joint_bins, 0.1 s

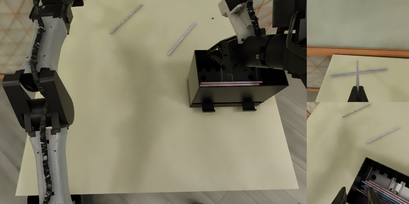R joints 7 86 81 -45 -19 -9, 388 -122 250, 55 41 -73, 45 -88 -15, 30. L joints 4 159 147 -11 0 0, 739 280 134, 92 6 -40, 6 -100 1, 5. Camera 101 44 654, 38 -4 -92, -5 -100 2

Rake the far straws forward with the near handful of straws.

128 128 128 128 128 128 85 128 128 128 128 128 128 8
